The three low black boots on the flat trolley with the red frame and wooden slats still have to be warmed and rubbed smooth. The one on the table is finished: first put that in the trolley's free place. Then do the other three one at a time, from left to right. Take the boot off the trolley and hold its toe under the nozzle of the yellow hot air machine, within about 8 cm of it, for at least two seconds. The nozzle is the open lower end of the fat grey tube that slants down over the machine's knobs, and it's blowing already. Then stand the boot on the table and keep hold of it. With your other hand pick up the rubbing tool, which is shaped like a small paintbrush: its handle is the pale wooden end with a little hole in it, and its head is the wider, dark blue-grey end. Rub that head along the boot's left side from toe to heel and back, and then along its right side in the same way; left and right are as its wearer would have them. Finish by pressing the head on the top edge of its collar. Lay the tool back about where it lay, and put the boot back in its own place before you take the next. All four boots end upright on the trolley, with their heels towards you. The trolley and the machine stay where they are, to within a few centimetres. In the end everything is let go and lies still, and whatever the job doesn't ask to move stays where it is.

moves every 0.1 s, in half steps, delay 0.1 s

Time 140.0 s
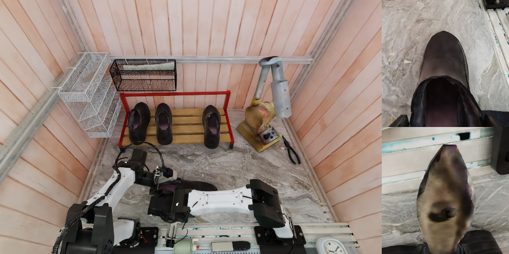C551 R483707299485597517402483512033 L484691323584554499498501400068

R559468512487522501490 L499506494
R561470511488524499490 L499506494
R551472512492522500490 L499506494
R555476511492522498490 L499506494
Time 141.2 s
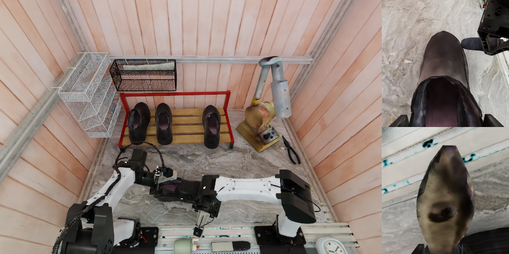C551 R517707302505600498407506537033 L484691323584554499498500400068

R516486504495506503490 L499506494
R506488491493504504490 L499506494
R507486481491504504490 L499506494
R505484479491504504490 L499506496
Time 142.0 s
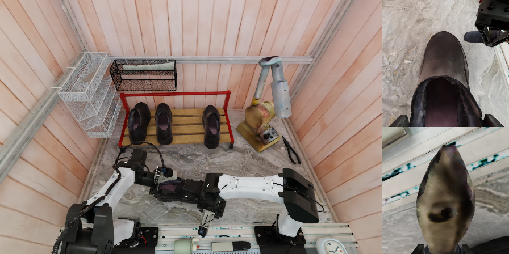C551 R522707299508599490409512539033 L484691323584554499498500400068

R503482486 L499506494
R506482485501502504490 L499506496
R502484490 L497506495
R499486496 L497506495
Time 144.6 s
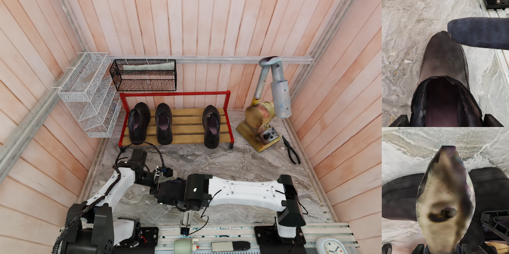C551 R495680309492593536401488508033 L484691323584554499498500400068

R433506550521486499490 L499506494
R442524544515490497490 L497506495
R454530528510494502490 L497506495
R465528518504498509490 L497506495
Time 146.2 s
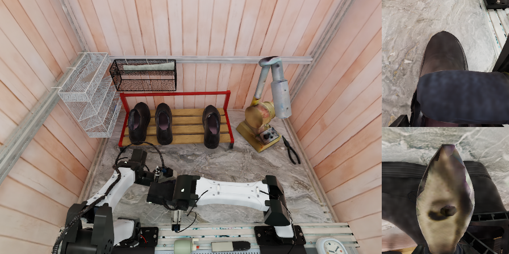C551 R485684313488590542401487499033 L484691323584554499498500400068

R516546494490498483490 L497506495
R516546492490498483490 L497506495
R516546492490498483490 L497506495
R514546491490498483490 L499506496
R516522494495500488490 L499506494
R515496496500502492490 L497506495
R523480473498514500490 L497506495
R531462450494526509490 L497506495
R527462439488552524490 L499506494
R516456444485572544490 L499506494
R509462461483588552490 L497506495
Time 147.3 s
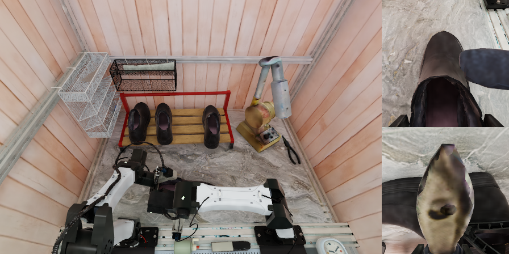C551 R490683305493592538402487513033 L484691323584554499498500400068

R507472471481596553490 L497506495
R504484474480598551490 L502486499503502497490
R500492473478598548490 L507466504504502491490
R498496475479598546490 L512446509505502487490
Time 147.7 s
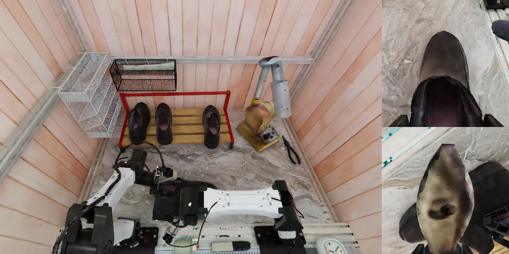C551 R494683299493594533420475554033 L484691323584554499498500400068

R493494478479600546490 L515426514506504483490
R493496480477600546490 L514416526508504483490
R492498482477600546490 L515408539509504481490
R492498482477600546490 L514414553506502483490
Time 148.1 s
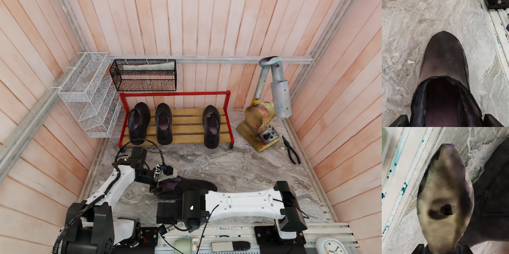C551 R498687295496596526457475587033 L484688326584555499498501400068

R492498484475602545490 L512422561504502484490
R489498487475602543490 L511430564501502486490
R488498491476602541490 L509436566501502486490
R487500495474602539490 L509442558503500488490
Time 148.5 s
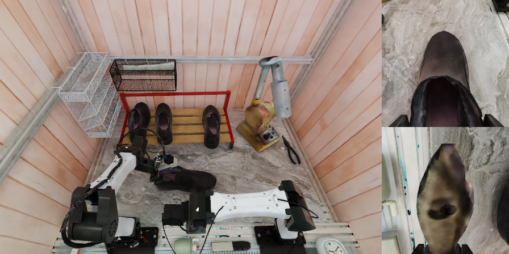C551 R503691292497598518504482598033 L483684336583556499498501400068

R488500499474602539490 L508446551503500488490
R485500504473602537490 L510448537503500488490
R480500507473600535490 L509452529501500488490
R472500512472600532490 L508452516501500488490
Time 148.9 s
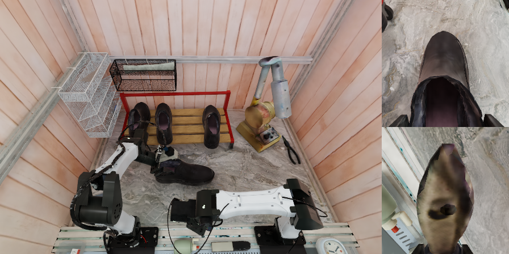C551 R507695291496600508551495586033 L483685343581558499498500400068

R472504514472600530490 L510452509503500488490
R469504517471600528490 L511448505504502484490
R468502521471598526490 L513446505504502484490
R463502524472598522490 L515444506504502483490
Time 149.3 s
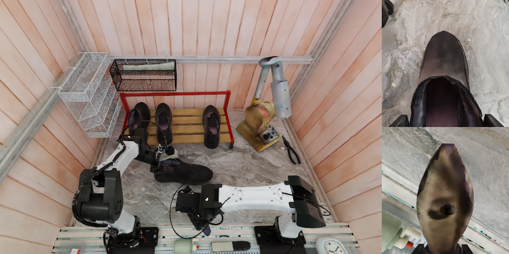C551 R510700292493600498585507552033 L482686345580560498498500400068

R463502526473598520490 L515442506504500483490
R461504526473600516490 L515442506504500483490
R461508526472600512490 L515442506504500483490
R457508525471598508490 L515446506504500483490
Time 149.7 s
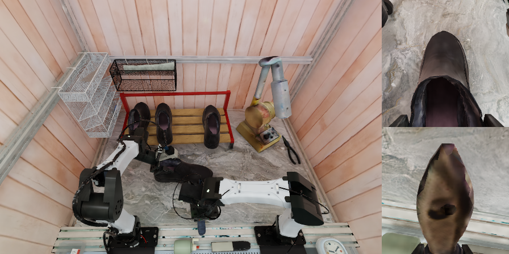C551 R510703295489599489599512504033 L482686345580560498498500400068

R455514524472596504490 L515456499502500482490
R456518522473590500490 L514464495500500484490
R454518520476584498490 L514470493500500484490
R445514524481568504490 L511476497501500488490
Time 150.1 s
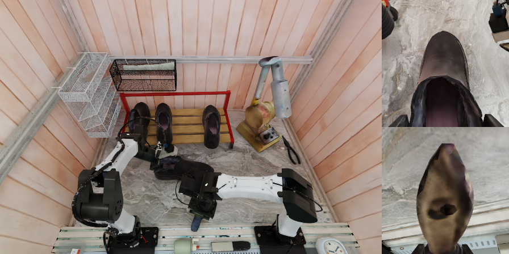C551 R508706297486597481591505459033 L482682346581558499498501400068

R433514529487556509490 L508484500502500490490
R437522530497534514490 L506492501
R444530526503518515490
R458534521505508514490
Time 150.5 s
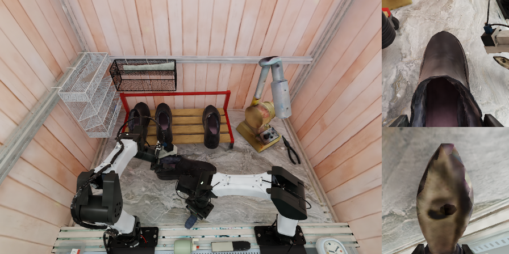C551 R505711298484596478578498437033 L484679345584554499498500400068

R472540516504506509490
R482536514503504505490
R485528513503504505490
R480514516504502507490
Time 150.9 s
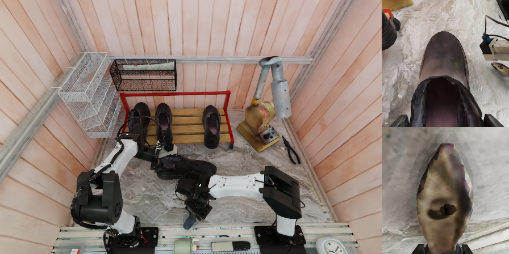C551 R504716298484596477577498436033 L484679345584554499498501400068

R478506515504502507490
R475504517504502509490 L499504498
R477502517504502509490 L499504498
R477502517504502509490 L499504498
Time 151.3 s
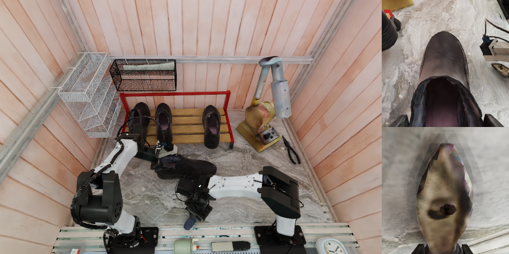C551 R504717298484596477577497436033 L484679345584554500498502400068

R478502515504502507490 L499504498
R480502514504502507490 L499502498
R486500509503502505490 L499502498
R488496507 L499502498
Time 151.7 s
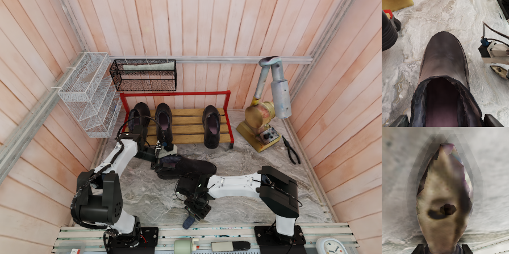C551 R503718299482596478576499435033 L484679345584554500498502400068

R492496506
R495496503
R495496503 L499504498
R498496501
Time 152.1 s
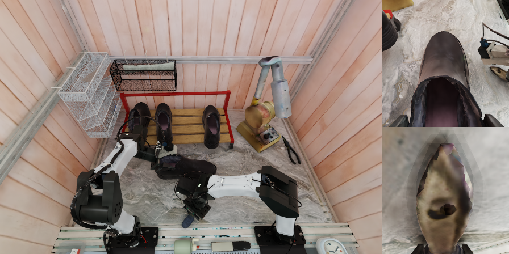C551 R502718299481596478576500435033 L484679345584554500498502400068

hold
hold
hold
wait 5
R500500498500500500528
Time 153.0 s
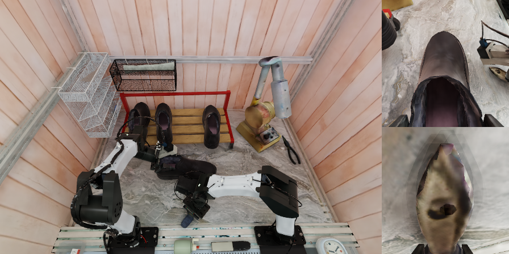C551 R501718300480596479576501435033 L484679345584554499498501400068

R500500498500500500528
R500500498500500500525
hold
hold
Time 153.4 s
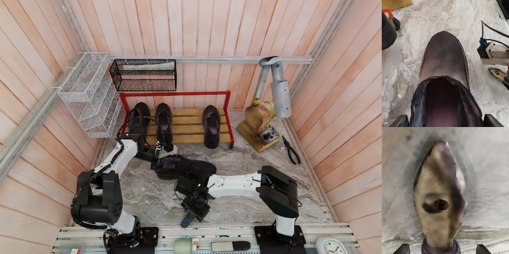C551 R501718300480596479576501434060 L484679345584554499498501400068

hold
R518478494498498491500
R536456488496498485500
R540424489499494487500 L496490509497488503490
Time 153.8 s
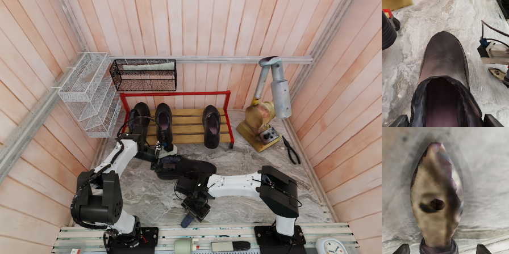C551 R502717299482596478576499434060 L484679345584554499498501400068

R537400490501490494500 L490478516497476505490
R554400490506480499500 L480458522498458508490
R573412489510472500500 L473444526502444511490
R602436479512468495500 L469436527505434512490
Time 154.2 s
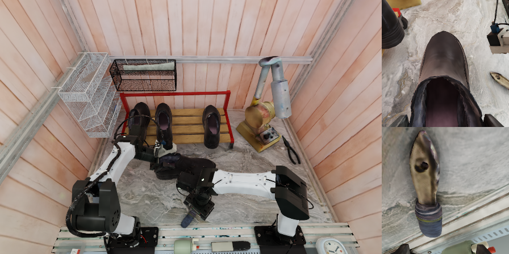C551 R506704298484596478578498437060 L482675345583555508509500400068

R620454473511464488500 L468434531505430512490
R628464471510464486500 L468434540508426510490
R623466474509464488500 L468432548510424509490
R610470477509468490500 L471430553513420505490
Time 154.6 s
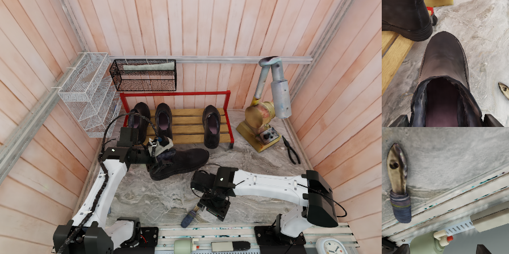C551 R521695295488597480586500448060 L479664344575558532538502408068

R595472480510470492500 L471424561518418502490
R570480484507478496500 L471418571523414499490
R552488488507482498500 L470410581528410496490
R535496492505486497500 L476404591530408493490
